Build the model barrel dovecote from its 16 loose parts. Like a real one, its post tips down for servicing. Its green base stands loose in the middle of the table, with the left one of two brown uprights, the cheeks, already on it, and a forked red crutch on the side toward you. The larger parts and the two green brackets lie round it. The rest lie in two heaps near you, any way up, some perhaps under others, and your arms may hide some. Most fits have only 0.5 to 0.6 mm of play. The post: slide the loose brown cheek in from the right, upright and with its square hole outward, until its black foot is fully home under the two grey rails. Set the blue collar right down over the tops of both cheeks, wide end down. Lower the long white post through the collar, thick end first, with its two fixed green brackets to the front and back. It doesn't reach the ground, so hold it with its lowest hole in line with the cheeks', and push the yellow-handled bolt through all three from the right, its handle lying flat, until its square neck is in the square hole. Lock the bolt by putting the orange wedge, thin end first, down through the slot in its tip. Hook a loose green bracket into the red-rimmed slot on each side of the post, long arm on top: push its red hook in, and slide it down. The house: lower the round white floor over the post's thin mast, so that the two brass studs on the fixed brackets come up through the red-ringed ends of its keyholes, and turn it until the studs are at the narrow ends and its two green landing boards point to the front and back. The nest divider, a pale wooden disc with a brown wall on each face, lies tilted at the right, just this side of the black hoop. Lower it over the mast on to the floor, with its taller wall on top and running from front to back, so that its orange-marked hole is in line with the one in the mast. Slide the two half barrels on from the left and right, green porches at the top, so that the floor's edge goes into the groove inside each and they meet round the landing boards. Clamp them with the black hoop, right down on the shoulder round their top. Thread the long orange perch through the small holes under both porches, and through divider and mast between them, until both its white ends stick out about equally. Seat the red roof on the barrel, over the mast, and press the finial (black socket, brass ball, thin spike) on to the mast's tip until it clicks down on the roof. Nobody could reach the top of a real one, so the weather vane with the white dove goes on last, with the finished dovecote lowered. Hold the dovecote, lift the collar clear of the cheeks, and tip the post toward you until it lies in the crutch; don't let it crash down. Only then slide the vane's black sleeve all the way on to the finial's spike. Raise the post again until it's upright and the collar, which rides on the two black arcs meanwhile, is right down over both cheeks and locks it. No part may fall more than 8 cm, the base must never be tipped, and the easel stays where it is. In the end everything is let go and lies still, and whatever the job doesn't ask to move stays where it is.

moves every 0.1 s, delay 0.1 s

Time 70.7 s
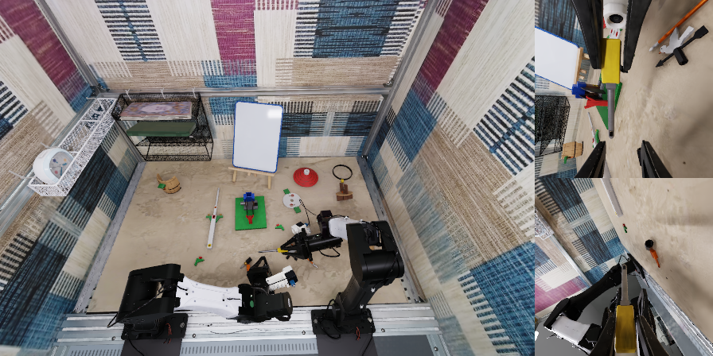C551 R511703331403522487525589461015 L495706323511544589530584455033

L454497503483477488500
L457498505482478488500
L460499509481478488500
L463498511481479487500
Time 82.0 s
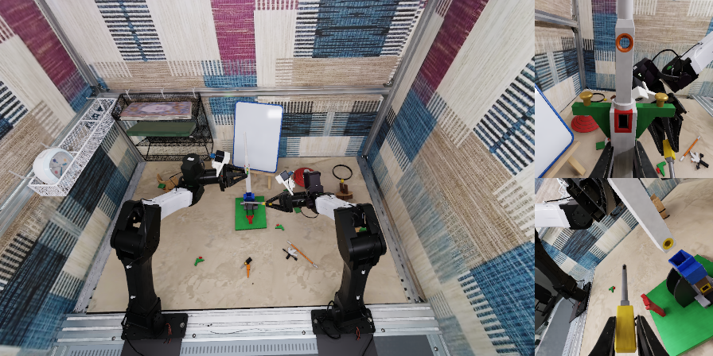C551 R498690372401517499511569572015 L481668391600498510510495401018

L498519500503502499490
L498524500
L498525501
L498522501
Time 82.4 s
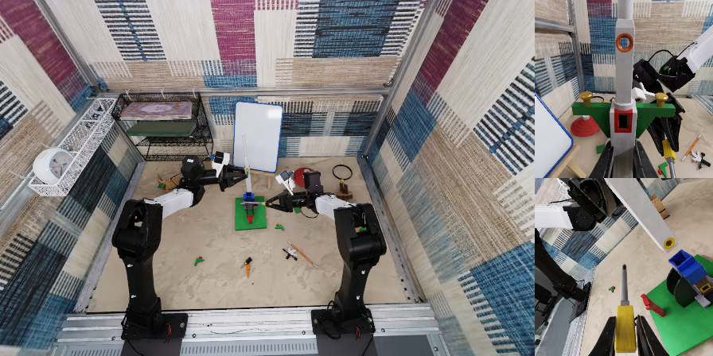C551 R498690372401517499511569572015 L481669390600497508508498400018

L498518501
L497516501
L497516501
L497516501
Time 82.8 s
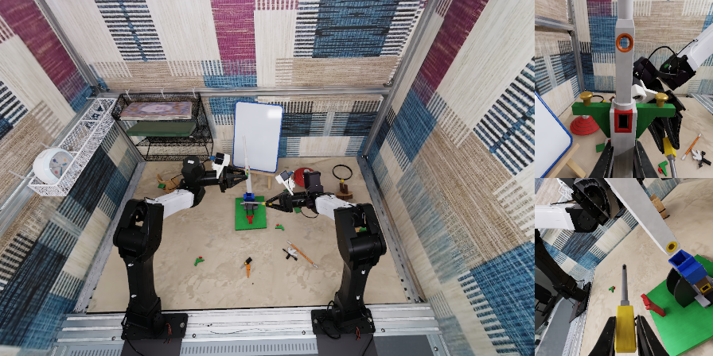C551 R498690372401517499511569572015 L481670390600497508508498400018

L498515501
L499508500
hold
L500497500
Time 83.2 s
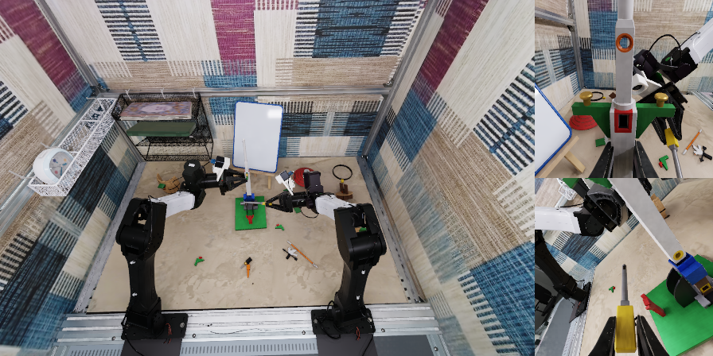C551 R498690372401517499511569572016 L480674391600497508508497400018

hold
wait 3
L498501500
L497502500
L497502500
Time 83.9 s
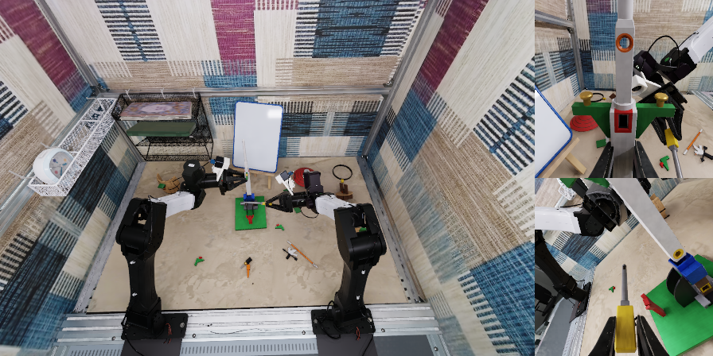C551 R498690372401517499511569572016 L480674391600497507507499400018

L498502500
L499502499
L500502499
L500502499
L500502499
L500502499
hold
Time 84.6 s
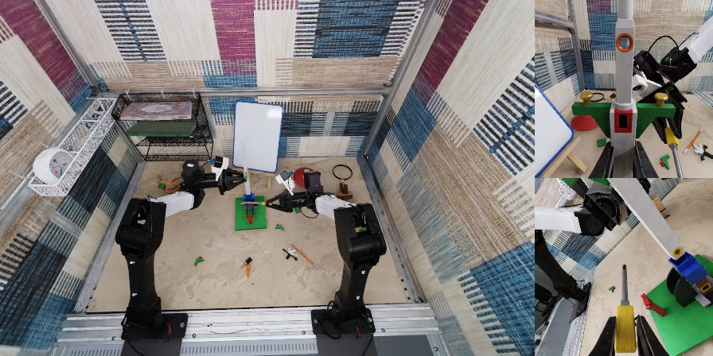C551 R498690372401517499511569571016 L479674391600497508508499400018

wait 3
L501502500
L501504500
L501507500
L502509500
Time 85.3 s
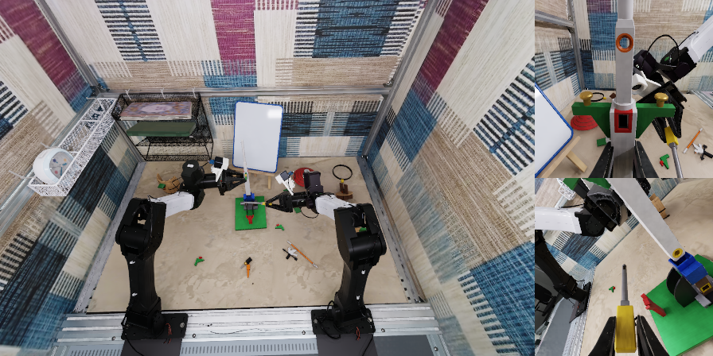C551 R498690372401517499511569571016 L479674391600496508508499400018

L502510500
L502510500
L502507499
L502504500
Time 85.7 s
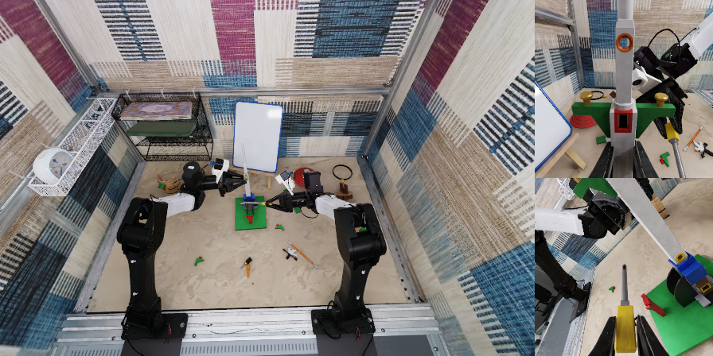C551 R498690372401517499511569571016 L479677390600497508508499400018

L502502500
L502503500
L502503500
L502503500
L502502500
L502502500
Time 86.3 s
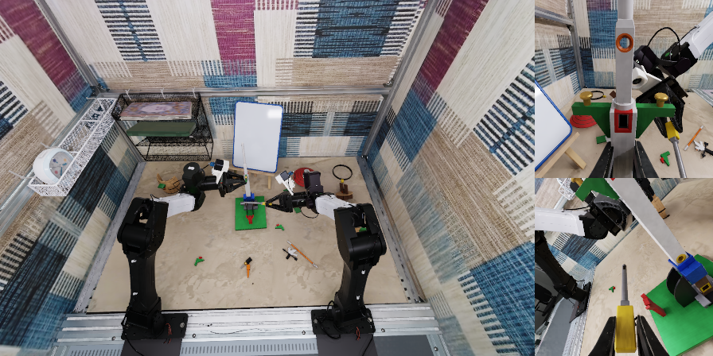C551 R498690372401517499511569571016 L479677390600497508508499400018

hold
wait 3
L500510501
L499519501
L499527501500501499490
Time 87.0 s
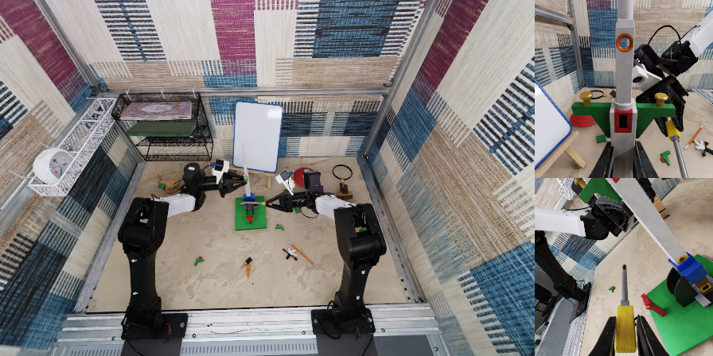C551 R498690372401517499511569571016 L479679391600497508508498400018

L499527500
L499517500
L499511499
L499507499
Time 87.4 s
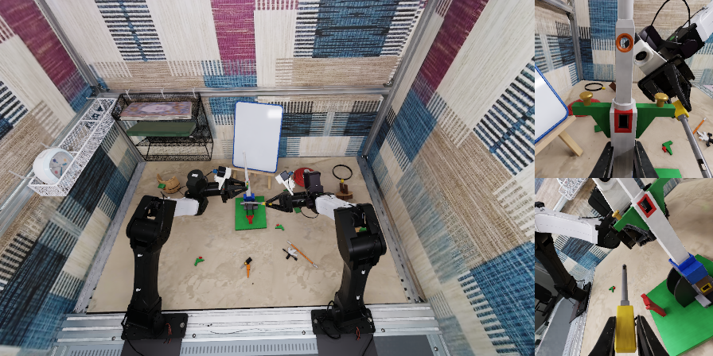C551 R498690372401517499511569571016 L479689391600497508507496400018

L499508499
L499510500
L499510500500501500490
L500506500
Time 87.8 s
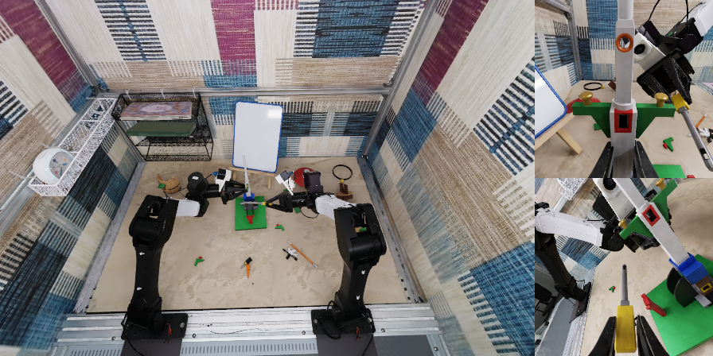C551 R498690372401517499511569571016 L479692391600496507506498400018

L500503500
L500502500
L500503500
L500504500
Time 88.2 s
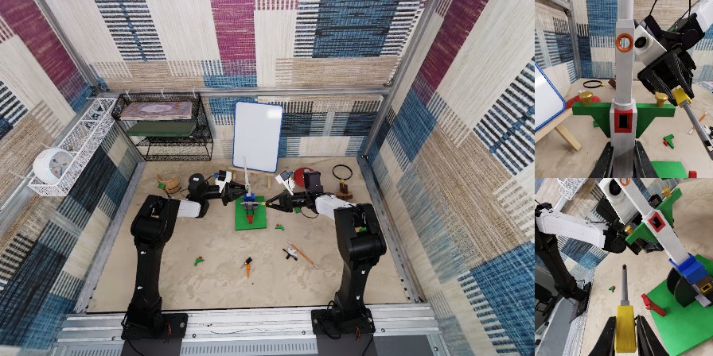C551 R498690372401517499511569571016 L479694391600496507506497400018

L500502500
hold
hold
hold
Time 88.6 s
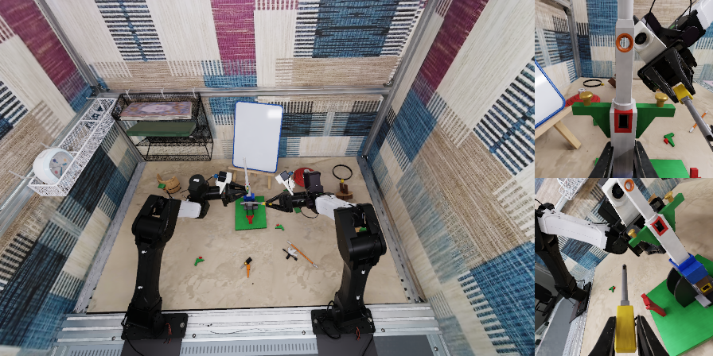C551 R498690372401517499511569571016 L479695391600496506506497400018

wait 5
R512508498504499500490
R524517497509497500490
R534525496513495500490
R532523496512496500490
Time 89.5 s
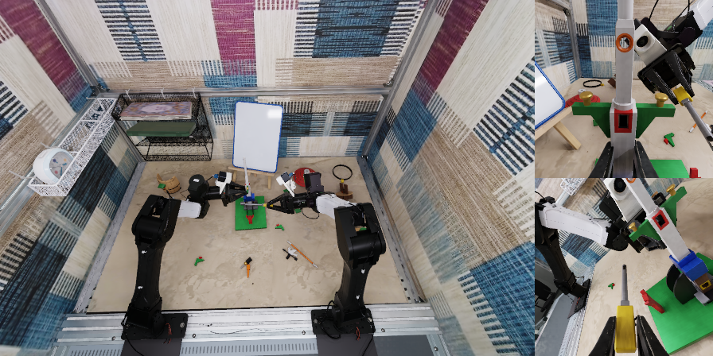C551 R500692371402517497509566575015 L479695391600496506506498400018

R529525499515495501490
R527525502518495502490
R521521504516495502490
R517522507518495502490
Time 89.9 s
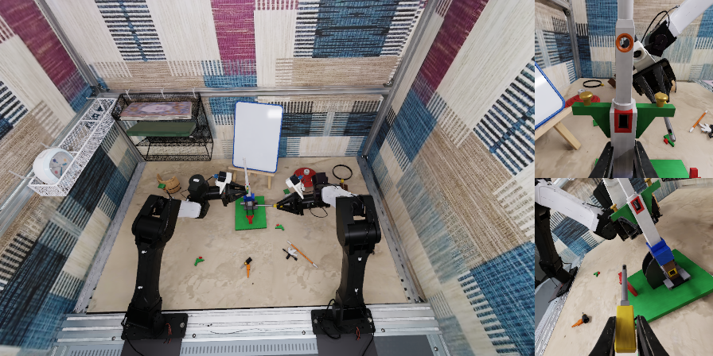C551 R509700375402518497507553585015 L479695391600496506506498400018

R513520511520494503490
R508522518523493503490
R505523518523493503490
R503522517522494503490
